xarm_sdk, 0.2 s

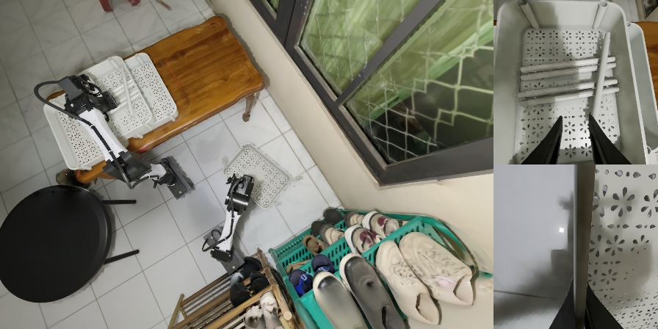R 268 -27 65, 4 16 -99, 97 21 7, 4. L 32 582 593, 14 54 -83, 98 -17 6, 33. Camera 236 -124 1402, 12 16 -98, 79 -62 0
right.set_servo_cartesian([267.5, -27.3, 64.5, 175.9, -8.3, 102.8])
right.set_gripper_position(36)
left.set_servo_cartesian([31.8, 581.7, 593.3, 176.0, -33.7, 82.3])
left.set_gripper_position(309)

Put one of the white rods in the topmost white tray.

right.set_servo_cartesian([263.5, -27.9, 57.5, 176.9, -9.2, 103.1])
right.set_gripper_position(0)
left.set_servo_cartesian([17.8, 563.8, 615.0, 171.0, -36.1, 87.5])
left.set_gripper_position(317)
